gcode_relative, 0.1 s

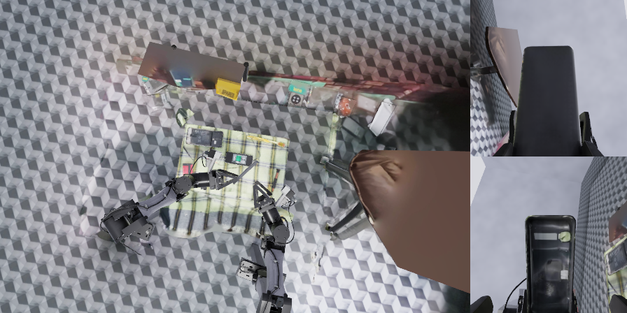R 362 -140 229, 69 72 3, 14 -8 -99, 92. L 362 -50 224, 42 -90 10, -14 5 99, 54. Camera 380 -46 1331, 5 2 -100, 35 -94 0

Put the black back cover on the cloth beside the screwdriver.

T2 G91 G1 X0.1 Y0.0 Z0.9 A0.0 B0.0 C0.0 S50.8
